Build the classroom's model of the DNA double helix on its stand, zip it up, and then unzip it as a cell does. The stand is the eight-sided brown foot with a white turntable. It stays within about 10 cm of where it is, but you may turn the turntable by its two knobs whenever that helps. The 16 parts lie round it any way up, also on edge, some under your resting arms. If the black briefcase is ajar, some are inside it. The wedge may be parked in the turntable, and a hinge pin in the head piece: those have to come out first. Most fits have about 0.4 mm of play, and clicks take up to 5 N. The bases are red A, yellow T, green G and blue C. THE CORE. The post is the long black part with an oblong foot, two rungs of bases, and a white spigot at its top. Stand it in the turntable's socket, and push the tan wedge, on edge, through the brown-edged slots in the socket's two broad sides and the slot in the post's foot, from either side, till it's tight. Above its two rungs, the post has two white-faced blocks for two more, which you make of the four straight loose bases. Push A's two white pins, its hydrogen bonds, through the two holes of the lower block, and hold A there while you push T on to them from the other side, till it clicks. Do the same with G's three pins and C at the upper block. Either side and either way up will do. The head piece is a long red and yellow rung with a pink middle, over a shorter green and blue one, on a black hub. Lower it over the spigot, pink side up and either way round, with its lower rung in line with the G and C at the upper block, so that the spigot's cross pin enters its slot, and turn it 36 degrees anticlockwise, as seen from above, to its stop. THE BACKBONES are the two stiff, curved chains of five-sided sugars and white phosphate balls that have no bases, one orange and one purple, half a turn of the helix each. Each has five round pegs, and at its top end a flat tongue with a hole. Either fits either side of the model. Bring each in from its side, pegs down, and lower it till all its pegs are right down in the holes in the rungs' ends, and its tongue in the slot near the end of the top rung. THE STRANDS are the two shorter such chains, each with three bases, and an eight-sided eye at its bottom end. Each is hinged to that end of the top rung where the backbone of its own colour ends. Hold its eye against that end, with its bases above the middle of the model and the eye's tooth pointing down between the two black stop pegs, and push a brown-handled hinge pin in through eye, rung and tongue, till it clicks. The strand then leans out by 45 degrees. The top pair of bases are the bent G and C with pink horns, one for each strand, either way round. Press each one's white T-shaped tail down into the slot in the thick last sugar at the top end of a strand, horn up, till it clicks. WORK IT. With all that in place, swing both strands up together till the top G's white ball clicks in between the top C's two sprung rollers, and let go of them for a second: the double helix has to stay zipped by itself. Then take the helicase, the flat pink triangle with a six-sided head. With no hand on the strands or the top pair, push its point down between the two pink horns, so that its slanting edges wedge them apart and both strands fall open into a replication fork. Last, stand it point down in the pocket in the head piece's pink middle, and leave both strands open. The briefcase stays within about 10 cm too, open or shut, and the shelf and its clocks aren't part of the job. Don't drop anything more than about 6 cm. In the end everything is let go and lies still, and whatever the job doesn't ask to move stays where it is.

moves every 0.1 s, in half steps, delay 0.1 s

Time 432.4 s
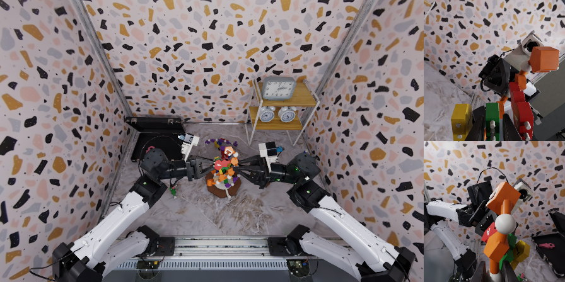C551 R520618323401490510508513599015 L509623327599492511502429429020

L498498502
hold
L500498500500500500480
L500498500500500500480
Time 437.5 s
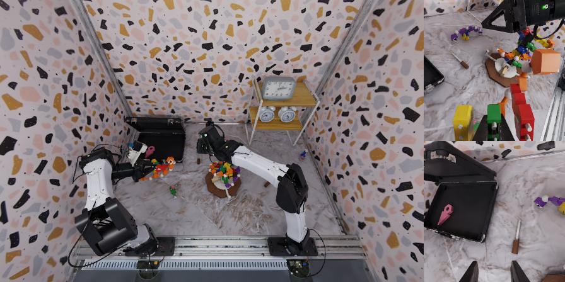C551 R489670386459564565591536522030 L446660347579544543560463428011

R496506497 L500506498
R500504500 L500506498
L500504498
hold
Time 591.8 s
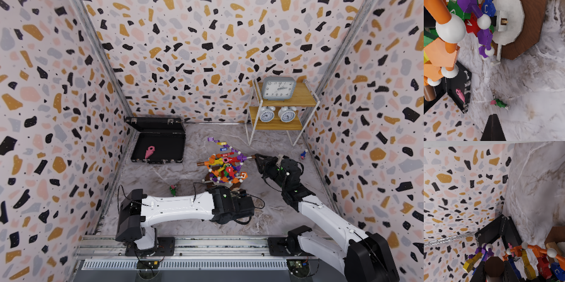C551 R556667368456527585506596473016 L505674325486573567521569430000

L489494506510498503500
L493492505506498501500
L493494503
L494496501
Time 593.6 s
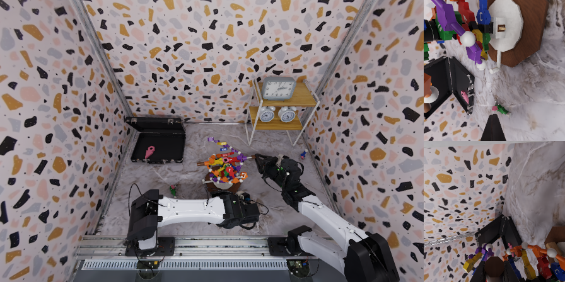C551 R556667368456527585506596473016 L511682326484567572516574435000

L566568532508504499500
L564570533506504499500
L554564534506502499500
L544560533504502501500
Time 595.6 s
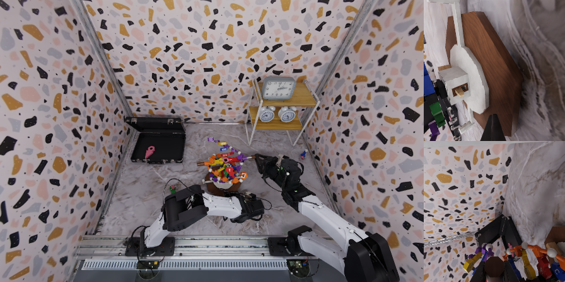C551 R556667368456527585506596473016 L524712340483565574513576437000

L496530501495498505500
L494534501495498505500
L494536499493500507500
L494534499495498505500
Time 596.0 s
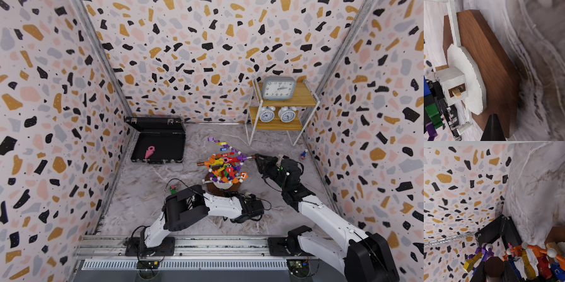C551 R556667368456527585506596473016 L524713340483565574513576436000

L494534499495498505500
L494532499495498505500
L494530499495500505500
L494528499495500505500
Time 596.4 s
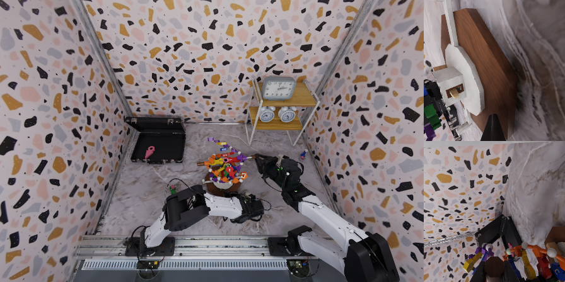C551 R556667368456527585506596473016 L524713340482565574512576436000

L494528499495498503500
L498524500
L500518502
L500514500
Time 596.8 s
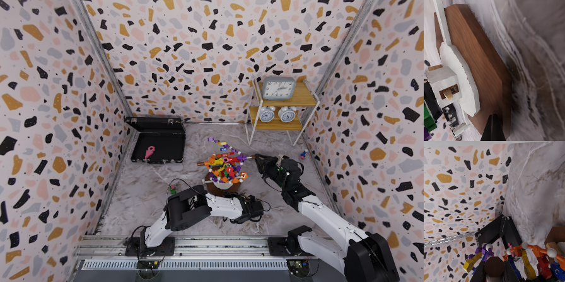C551 R556667368456527585506596473016 L523715340481565574511576436000

L500514500
L500514500
L500514500
L500512500
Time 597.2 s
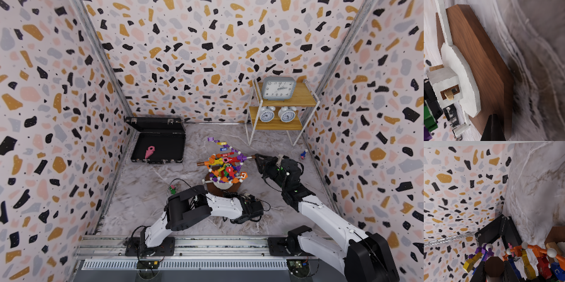C551 R556667368456527585506596473016 L523715340481564575511577437000

L498512498
L498512498
L498512498
L498512498
L498512498
L498512498
L498512498494500501500
L498512498494500501500
R492502499 L498512498494500501500
R486500498500498500500 L498512498
R482500495 L498512498
R482500495500496500500 L498510498
R479502495 L498512498
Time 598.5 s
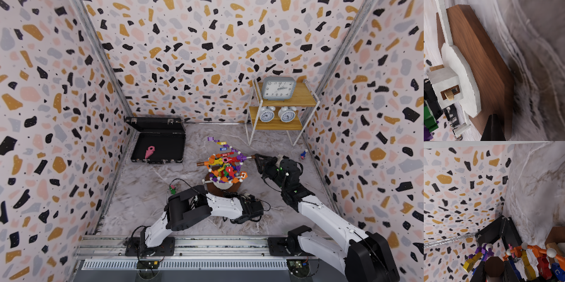C551 R555668368457527586505596473016 L523715340481564575511577437000

R473502494 L498512498
R473502494500494500500 L498512498
R475502494500492502500 L498512498
R475502494500490502500 L498512498
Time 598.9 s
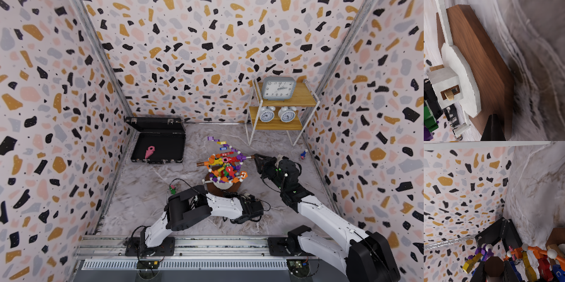C551 R555667368459527587505596473016 L523715340481564575511577437000

R475502494500490502500 L498512498494500501500
R475502494500490502500 L498512498
R475502494500490502500 L498512498
R475502494500490502500 L498512498
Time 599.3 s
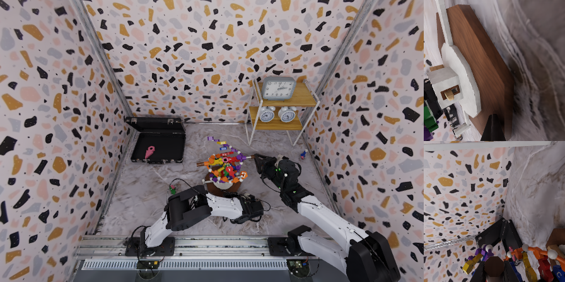C551 R555667368459527587505596473016 L523715340481564575511577437000

R479502495500490502500 L498512498
R485502494500492500500 L498512498
R489502494498492500500 L498512498
R491502495498492500500 L498512498
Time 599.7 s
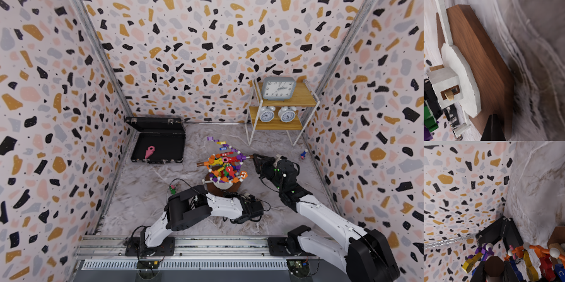C551 R553667368458526587505596473016 L523715340481564575511577437000

R491502495498494500500 L498512498
R493502495 L498512498
R493502495 L498512498
R495502495 L498512498
R495502495 L498512498
R495502495 L498510498
R494502497 L498512498
R494502497 L498512498
R494502497 L498512498
R494502497 L498512498
R494502497 L498512498
R487502494500492500500 L497516495494500501500
R479500491500490502500 L495518493492500503500
R473500490500488502500 L493520491492500503500
R469500488500488502500 L493524491490500503500
R464500487500486502500 L492526489490500503500
R460500484500484502500 L492528487489500505500
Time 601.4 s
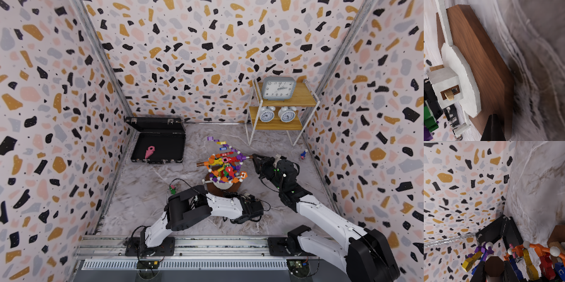C551 R552667368457526586505596473016 L523715340481564575511577437000

R458498484500484502500 L490530486487500504500
R462498484499484504500 L490530484487500504500
R467498487499486504500 L492530485487500504500
R469498488499486504500 L492530485487500504500
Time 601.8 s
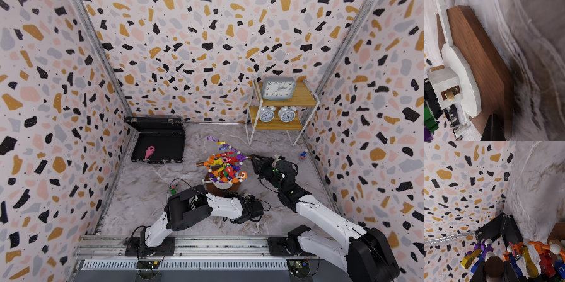C551 R551668367455526586506596474016 L523715340481563575511577438000

R477498491500488502500 L492530485487500504500
R479498491500490502500 L492530485487500504500
R479498491500490502500 L492530485487500504500
R481498491500490502500 L492530485487500504500
R481498491500490502500 L492530485487500504500
R481498491500490502500 L492530485487500504500
R481498491500490502500 L492530485487500504500
R481498491500490502500 L492530485487500504500
R481498491500490502500 L492530485487500504500
R481498491500490502500 L492530485487502504500
R481498491500490502500 L492530485487502504500
R475498488500488502500 L492530485487500504507
R469498488499486504500 L490530484487500504500
R464496485499484504500 L490530486487500504500
R462496482499482504500 L490530486487500504500
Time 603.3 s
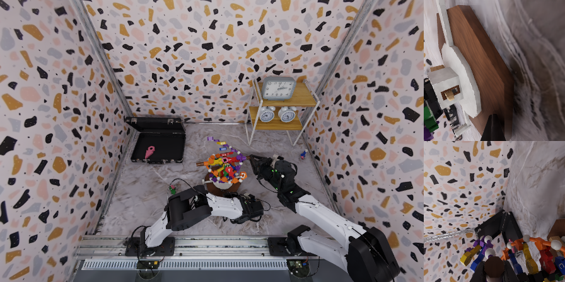C551 R549668366453526585506596474016 L523715340480563575511577438000

R466496483499484504500 L490530486487500504500
R472498486499486504500 L490530486487500504500
R472498486500486502500 L490530486487500504500
R471498488500486502500 L490530484487500504500
R473498488499486504500 L490530486487500504500
R474498486499486504500 L490530486487500504500
R472498486500486502500 L490530486487500504500
R474498486500486502500 L490530484487500504500
R473498488499486504500 L490530484487500504500
R471498488499486504500 L490530486487500504500
R471498488500486502500 L490530486487500504500
R474498486500486502500 L490530486487500504500
R474498486500486502500 L490530484487500504500
R487498494500492502500 L490530486487500504500
R500500500500500500500 L490530486487500504500
L490530486487500504500
L490530486487500504500
R498500500500500500516 L490530484487500504500
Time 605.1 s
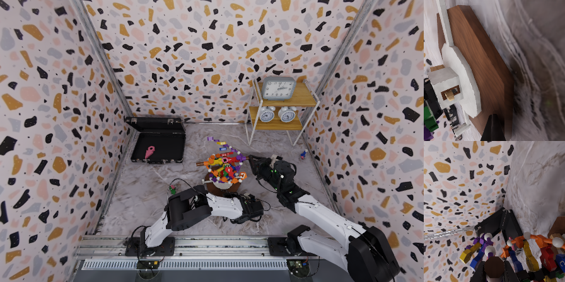C551 R548667366452526584506596474016 L523715340480563575511577438000

R498500500500498500516 L490530486487500504500
R509500507500506498509 L490530486487500504500
R537500524503522496500 L490530486487500504500
R541502526503524496500 L490530486487500504500
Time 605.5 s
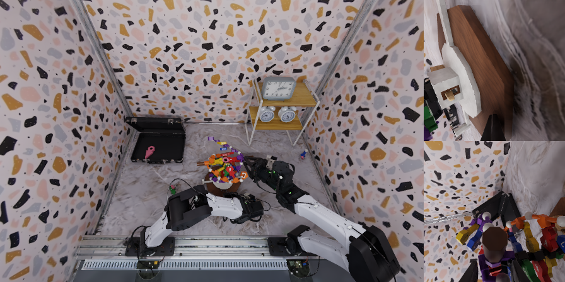C551 R542667362441525577507596474031 L523715340480563575512577438000

R539500526503524496500 L490530486487500504500
R543498510504522499500 L493514495495500503500
R540494492508518501500 L495496503504500501500
R538492477510514501500 L498488498502500498500
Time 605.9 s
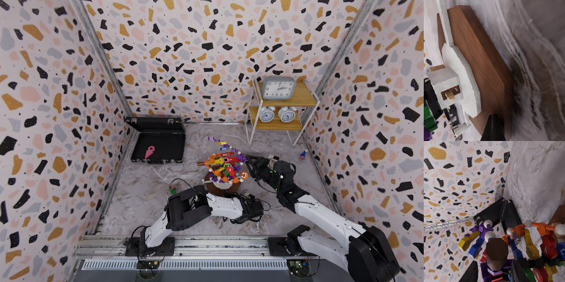C551 R545667364445525580506596474031 L523715340480563575512577438000

R534494473510512503500 L499482492501502496500
R532496474510510503500 L503466478501506492500
R530504476508510503500 L507454469502510488500
R527506480506508501500 L510444461502512488500
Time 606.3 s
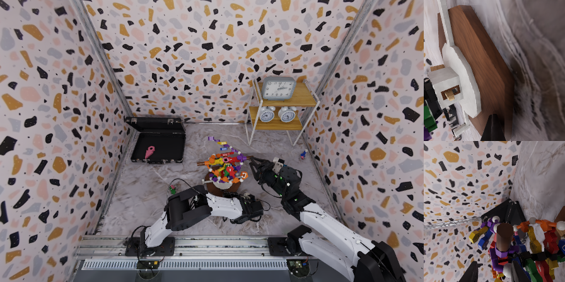C551 R548664359446518582503598480031 L523715340481564575513577438000

R522506489504508501500 L512438461504512488500
R516508498500508500500 L517434466506512489500
R514512502498508498500 L514432474510510489500
R514514502498508498500 L511432479510508489500
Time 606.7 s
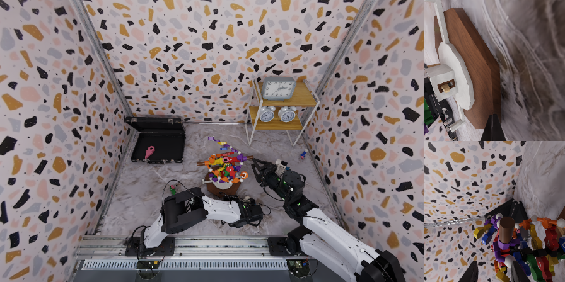C551 R550663357447515583501599483031 L524713335487567573512575434000

R514514502498508498500 L509434481510508489500
R514514502498508498500 L509434481510508489500
R512510502498506498500 L509434481512508490500
R508506501 L509434481512508490500
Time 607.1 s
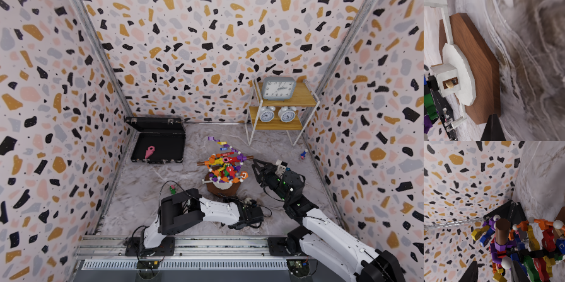C551 R551664357448516584502598482031 L524712333489567573512574434000

R504502501 L506440487511506492500
R502504500 L505442491511506492500
R500504500 L505444495511504494500
R498504498 L505446495511504494500
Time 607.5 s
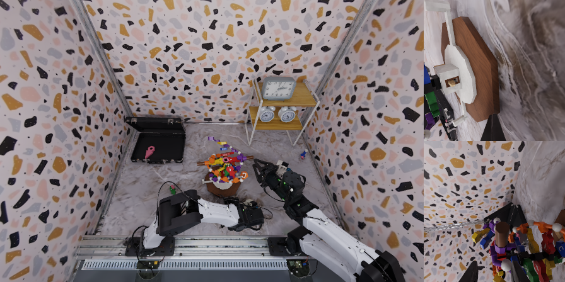C551 R552664357450516585501598483031 L525711332491567574512574434000

R498504498 L505444495511504492500
R498504498 L507444495511504492500
L505448497511504494500
L502464502509502495500
L497482504506500499500
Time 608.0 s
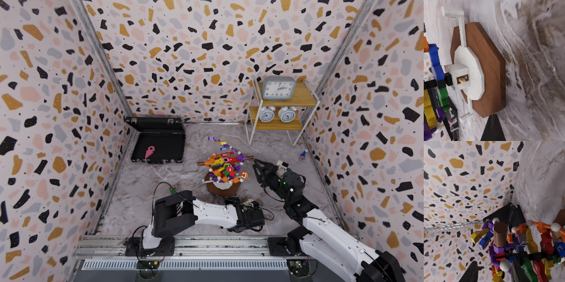C551 R552665357450516585502598482031 L525705330494565576513575436000

L497496504
hold
hold
hold
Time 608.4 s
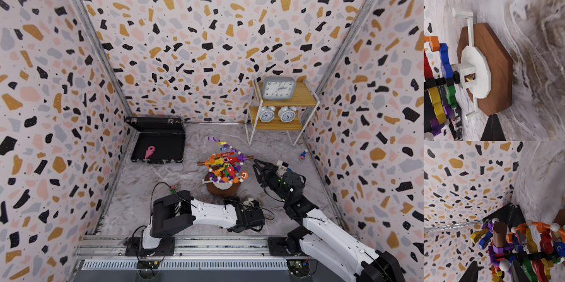C551 R552665357450516585502598482031 L525703331494563577514577438000

hold
R504516501502494474500 L464470483497496510537
R510532501505486448500 L430438464495494518537
R516530504507484438500 L404394448498494516520
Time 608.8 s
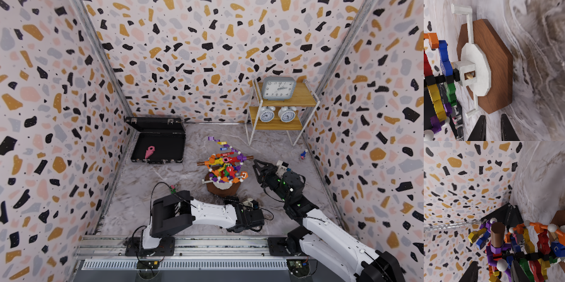C551 R552666357450519584508598482031 L523702330492564577512577437027

R519516509509482439500 L395366440498494512500
R517502510511480441500 L387364443499496510500
R519500509511478441500 L380372448496496512500
R521502505509476441500 L379398458486496512500
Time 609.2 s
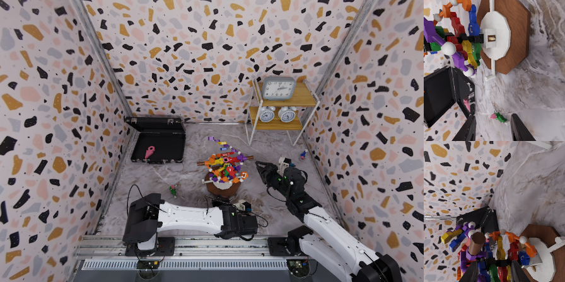C551 R557670358453531582537592486031 L509682321491564577510577437037

R524504503509474441500 L380418464476496513500
R526504500506472442500 L389478498450484507500
R527504498506468442500 L401528526429474502500
R527502494506464442500 L396554550420462494500
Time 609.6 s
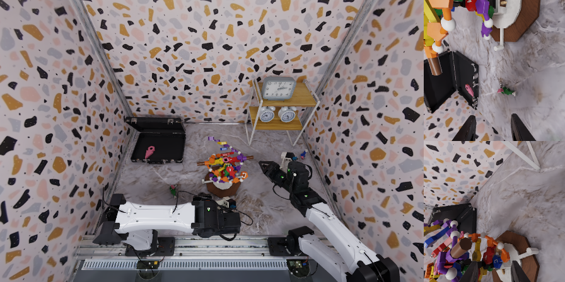C551 R562672360456542580563578494031 L492669319487572569514570430037

R526500490506462442500 L395564543419464486500
R527498484506458442500 L420550523436474479500
R527498480506454444500 L446534508453484473500
R528494474506450446500 L471524502464492469500
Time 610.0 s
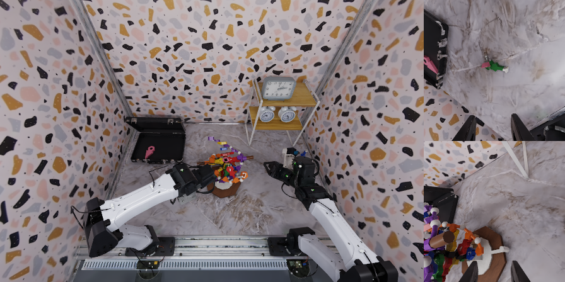C551 R569672359458552575582556507031 L471676329476590537540544419037

R527494469506448446500 L477522507469494465500
R524488461507442449500 L483524518475492462500
R522486457509438453500 L492530525482496459500
R524476457510442457500 L498532530488496458500
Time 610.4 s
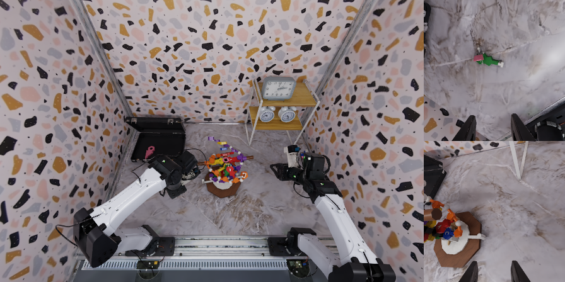C551 R576671356459561568591532526031 L462679332485596523554527420037

R524470459512444461500 L499530536492496458500
R523462465512452469500 L506534545500496462500
R522460471514460476500 L510538554505498464500
R514466476510468483500 L512546554505500466500
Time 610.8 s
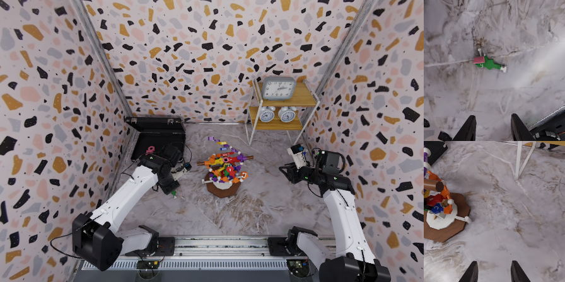C551 R584665352459565564587507548031 L457686337498598518565515425037

R507470479510472489500 L512546558507500467500
R496478485505480497500 L500562557505496468500
R492484489502486502500 L488576555503492468500
R487488492499490506500 L492574543500494474500
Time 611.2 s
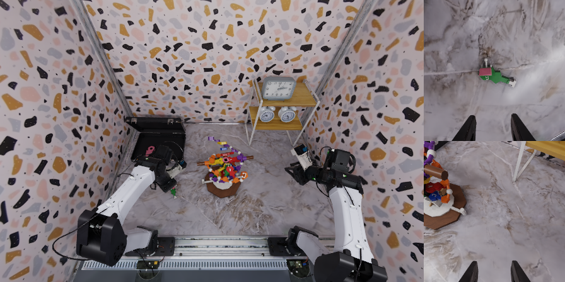C551 R587663350459566563583499555031 L453694342506598518571508430037

R488488496499492508500 L501564535501498478500
R490486499501494508500 L516534529505504482500
R490486499501496508500 L517514525506504485500
R490488499501498506500 L517502521506504487500
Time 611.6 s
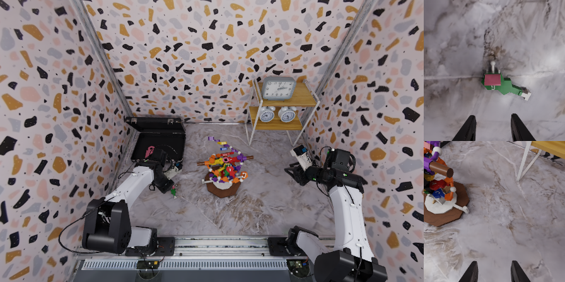C551 R586663349457566561582500558031 L450704344510598516574503433037

R492492499 L516502516504504486500
R496496499 L515502510502504488500
L515502508502504488500
L513502506499504490500
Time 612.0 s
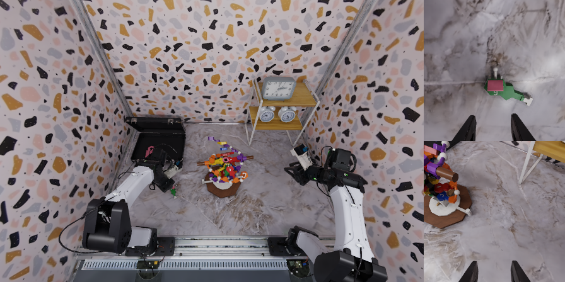C551 R585661349455565561581501559031 L451704346512598518574503433037

L509502505499504494500
L506502503
hold
L500496502
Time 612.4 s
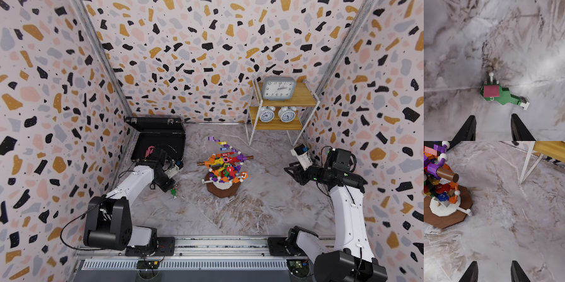C551 R585661349455565561581501558031 L453704346516597517573500432037

L500496502
L498496502
L498496502
L498496502
L498496502
L498496502
L500496502
L502510516506498499500
L504522527510496499500
L506530531512496500500
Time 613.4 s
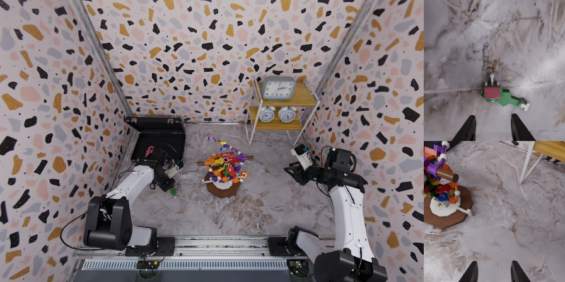C551 R585661349455565561581502558031 L453704347516597519573501432037

L506542517
L507544505500496500500
L506540499
L505534497496498501500
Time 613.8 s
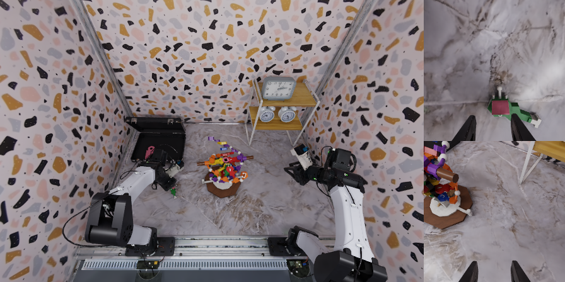C551 R585661349455565561581502558031 L453709351517596523574503432037

L505532495
L505532491494498501500
L506534487494498501500
L506532485492498503500
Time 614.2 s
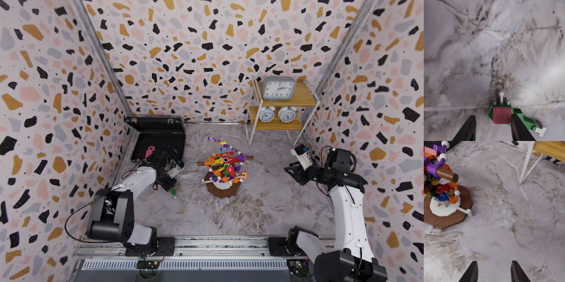C551 R585661349455565561581501558031 L453711351517596522574503433037

L506526487494500501500
L503522490
L501518490
L502518488
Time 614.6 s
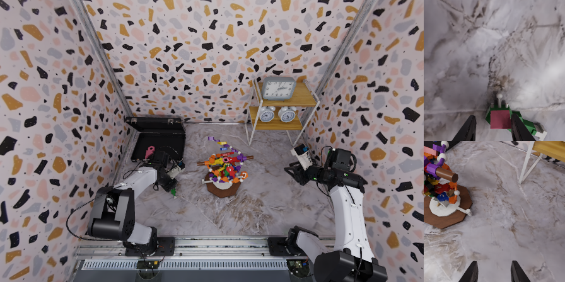C551 R585661349455565561581501558031 L454712351517596522574502432037

L502518486
L502518486
L501516490
L503508494
